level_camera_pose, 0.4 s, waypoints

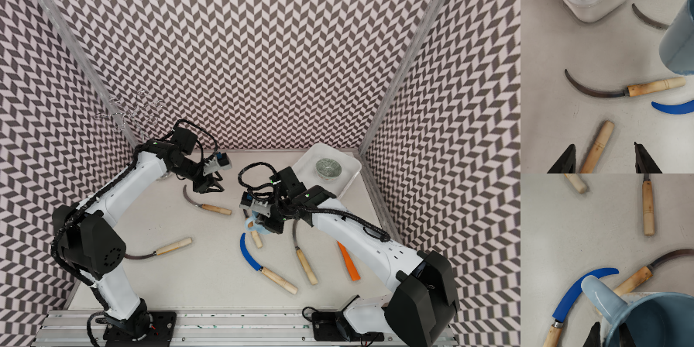R -10 610 304, -59 79 15, 21 -3 98, 13. L -146 587 429, 61 78 12, 21 0 -98, 44. Camera 798, -1 78 63, 100 1 0
R498652326441579515521497598013 L464647357561578512521500402044

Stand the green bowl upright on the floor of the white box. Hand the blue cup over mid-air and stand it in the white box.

R514645346443572538551496586000 L447652350540586532569496427044
